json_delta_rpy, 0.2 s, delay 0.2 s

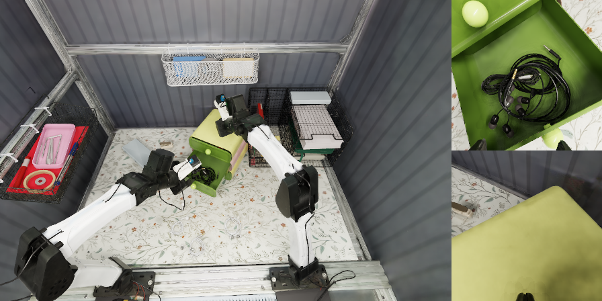R 521 -48 259, 68 38 -63, 48 -88 -1, 0. L 323 85 189, 56 -44 -70, -79 -53 -31, 49. Camera -115 -48 877, 63 -2 -78, -3 -100 0

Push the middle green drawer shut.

{"right": {"position": {"x": -1.2, "y": -0.5, "z": -5.5}, "rotation": {"roll": -0.1, "pitch": -0.2, "yaw": 0.0}, "grip": 0.01}, "left": {"position": {"x": -16.9, "y": 5.4, "z": -20.8}, "rotation": {"roll": -6.0, "pitch": -0.7, "yaw": 4.4}, "grip": 0.59}}
